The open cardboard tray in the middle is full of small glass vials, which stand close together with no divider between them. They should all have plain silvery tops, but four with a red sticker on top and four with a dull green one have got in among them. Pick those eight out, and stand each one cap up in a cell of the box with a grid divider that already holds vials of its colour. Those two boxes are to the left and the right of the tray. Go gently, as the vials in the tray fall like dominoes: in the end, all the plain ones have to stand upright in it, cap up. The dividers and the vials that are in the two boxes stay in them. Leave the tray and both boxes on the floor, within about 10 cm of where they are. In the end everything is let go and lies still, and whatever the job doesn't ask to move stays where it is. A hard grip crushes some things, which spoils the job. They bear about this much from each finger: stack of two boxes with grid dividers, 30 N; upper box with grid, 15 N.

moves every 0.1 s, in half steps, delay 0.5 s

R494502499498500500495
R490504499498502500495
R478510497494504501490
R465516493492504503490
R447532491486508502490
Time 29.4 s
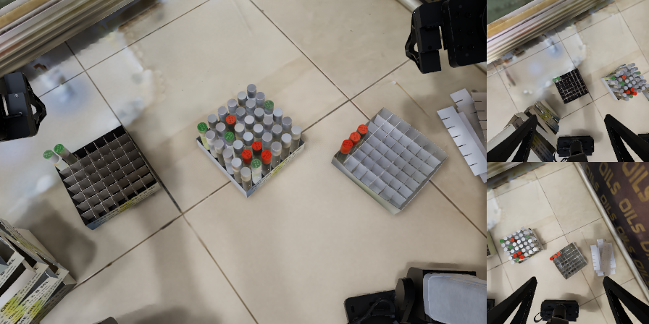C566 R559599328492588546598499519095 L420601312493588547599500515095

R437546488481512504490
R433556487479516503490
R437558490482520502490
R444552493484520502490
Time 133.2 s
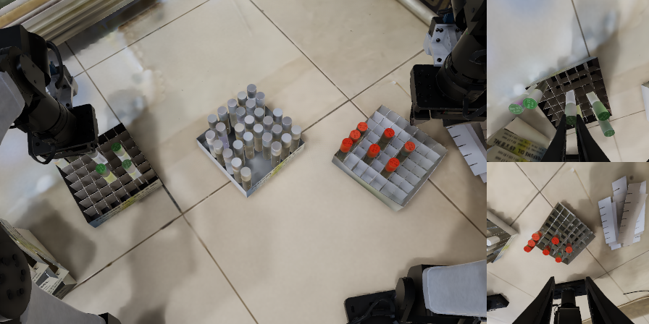C566 R565634320501600500600499494045 L421657325498600510598500520015

hold
hold
L500498500500500500514
L500498500500500500514
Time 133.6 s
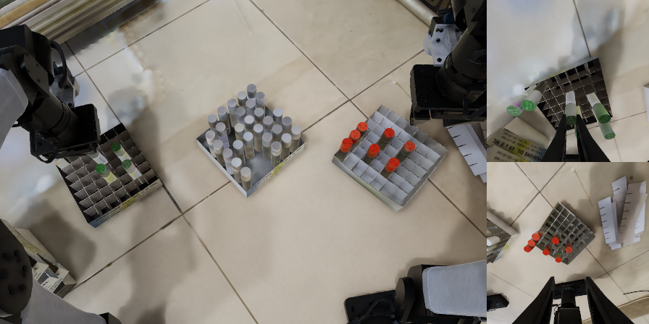C566 R565634320501600500600499494045 L421658325497600508598501521015

L500500500500500500510
hold
hold
hold
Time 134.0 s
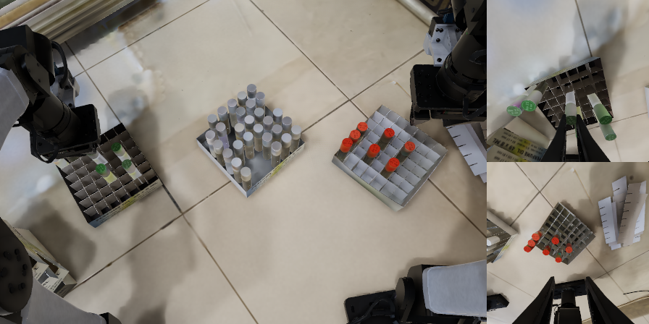C566 R565634320501600500600499494045 L421658325496600508598502521018

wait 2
L500494498
L502488498
L500472498
L500456500
L500440500500500498507
L503430496500500498507
L503426492498500498514
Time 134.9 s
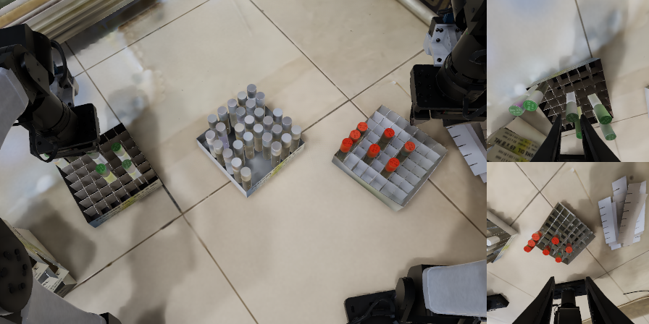C566 R565634320501600500600499494045 L420657325496600507598502521027

L504426488498500500511
L504434484496500499506
L504442482
L504458482
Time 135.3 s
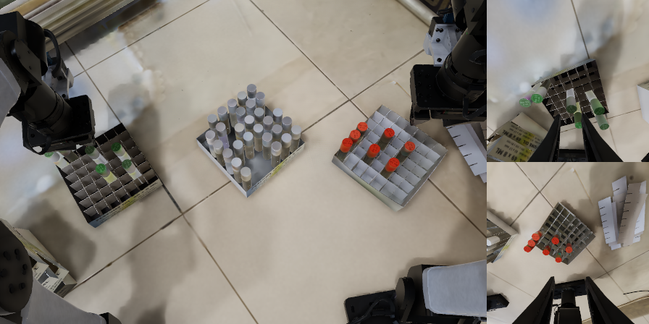C566 R565634320501600500600499494045 L420650327496600509598502521034

L504470484
L504484486
L503490490
L501494494
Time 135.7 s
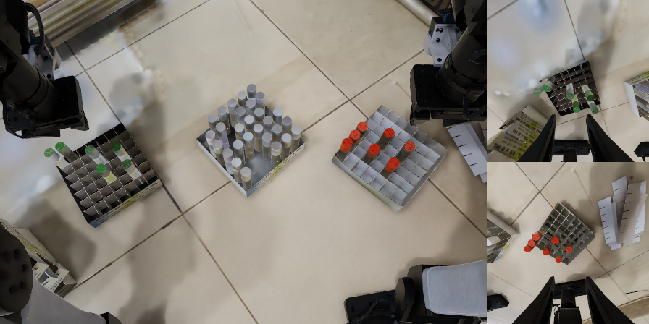C566 R565634320501600500600499494045 L420640327496599509598502521044

L500494498
L500494500
L500494500
L500494500
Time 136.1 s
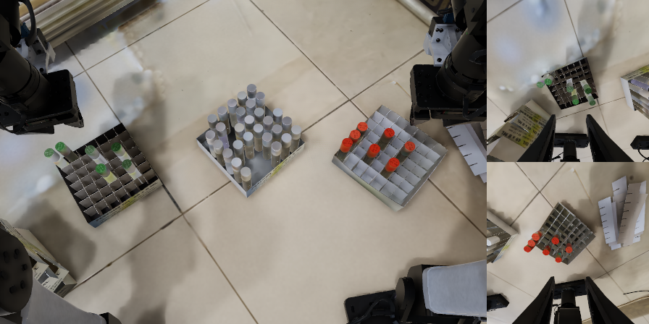C566 R565634320501600500600499494045 L420637326496600507598502521044

L500496500
hold
hold
hold
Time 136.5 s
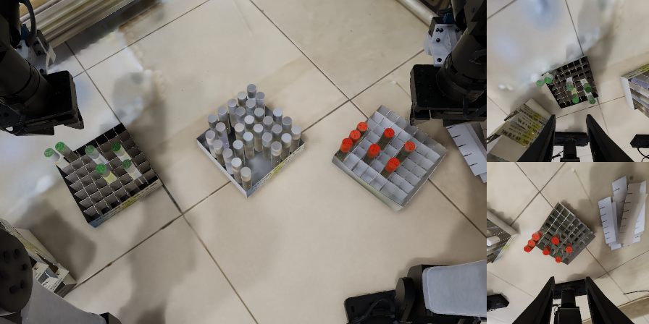C566 R565634320501600500600499494045 L420636326496600507598502521044

hold
hold
hold
hold
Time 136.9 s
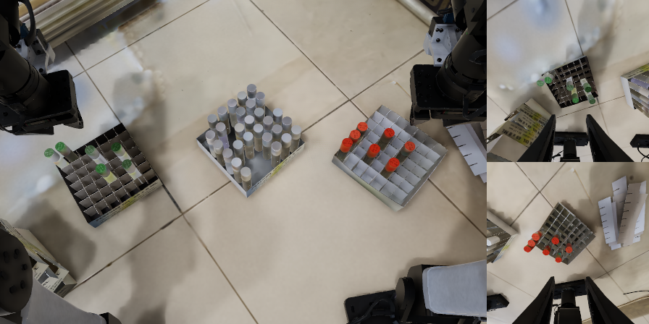C566 R565634320501600500600499494045 L420636325496600507598502521044

hold
hold
hold
hold
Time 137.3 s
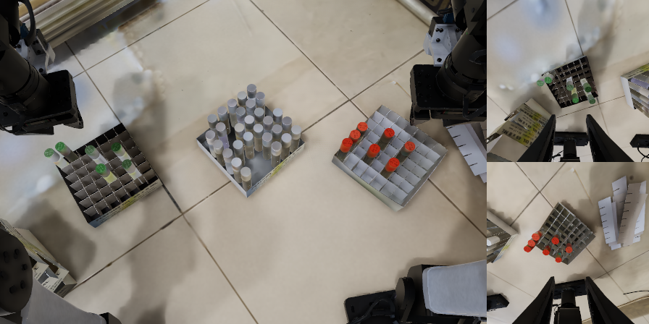C566 R565634320501600500600499494045 L420636325496600507598502521044

hold
hold
hold
hold
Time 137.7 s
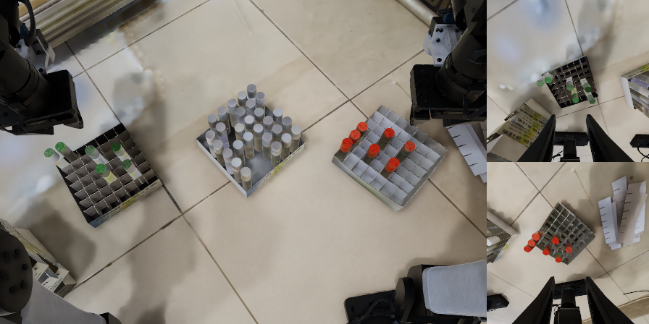C566 R565634320501600500600499494045 L420636325496600507598502521044

done
